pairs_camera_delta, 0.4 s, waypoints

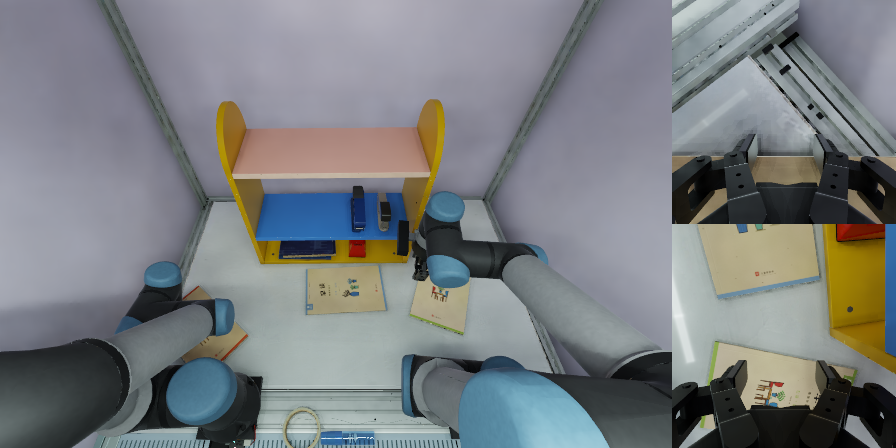R 235 121 879, 1 55 83, 14 -83 55, 62. L -471 352 854, -24 81 53, -76 -49 42, 50. Camera 898, -1 -64 -77

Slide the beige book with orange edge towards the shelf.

R: position x=+0 y=+0 z=+0 grip=+1 | L: position x=+21 y=-14 z=+11 rotation rx=-0.1 ry=-0.6 rz=-1.4 grip=-1
